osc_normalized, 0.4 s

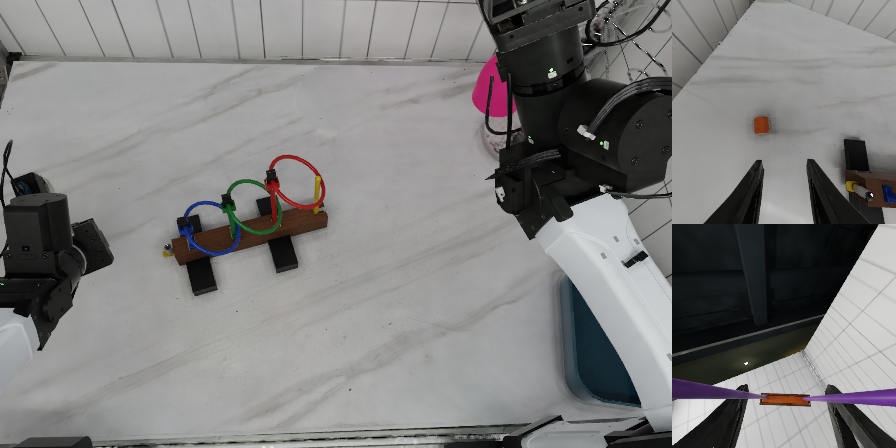R 346 -122 634, 43 46 77, 89 -12 -43, 73. L 325 332 106, 64 18 -75, 38 -92 11, 41. Camera 0 11 849, 42 -7 -90, -3 -100 6

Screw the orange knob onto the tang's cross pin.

[0.148, 0.079, -0.097, 0.016, 0.245, 0.165, -0.33, 0.019, 0.140, -0.209, 0.093, -0.013, 0.052, 0.13]
